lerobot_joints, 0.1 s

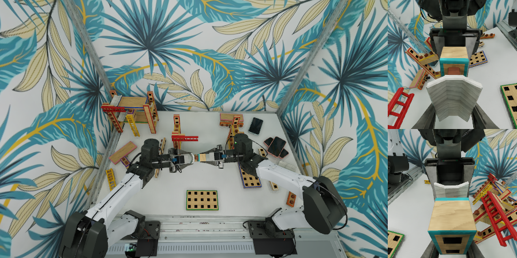R joints 33 81 47 14 -53 -46, 252 11 230, 4 98 -20, 88 6 47, 31. L joints -21 63 38 1 52 49, 245 70 235, 24 -94 -25, -88 -10 -47, 43. Camera -114 65 896, 62 -2 -78, -1 -100 2
{"right_j1.pos": 32.5, "right_j2.pos": 81.0, "right_j3.pos": 46.6, "right_j4.pos": 14.3, "right_j5.pos": -53.1, "right_j6.pos": -46.3, "right_grip.pos": 33, "left_j1.pos": -21.0, "left_j2.pos": 63.0, "left_j3.pos": 38.1, "left_j4.pos": 1.4, "left_j5.pos": 52.4, "left_j6.pos": 49.0, "left_grip.pos": 46}

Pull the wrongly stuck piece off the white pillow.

{"right_j1.pos": 28.4, "right_j2.pos": 80.3, "right_j3.pos": 45.5, "right_j4.pos": 9.7, "right_j5.pos": -49.4, "right_j6.pos": -46.3, "right_grip.pos": 0, "left_j1.pos": -17.6, "left_j2.pos": 62.0, "left_j3.pos": 37.1, "left_j4.pos": -1.9, "left_j5.pos": 47.8, "left_j6.pos": 48.9, "left_grip.pos": 0}
